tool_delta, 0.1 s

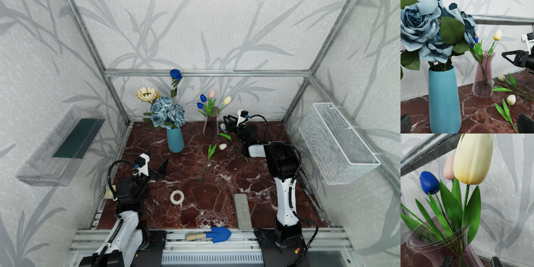R 162 680 691, -55 -15 82, 76 31 57, 30. L -191 641 392, 45 -10 89, 89 0 -45, 95. Camera 882, 0 77 64, 100 0 0

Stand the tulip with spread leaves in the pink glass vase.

R487518495490475492501 L500500500500500500500
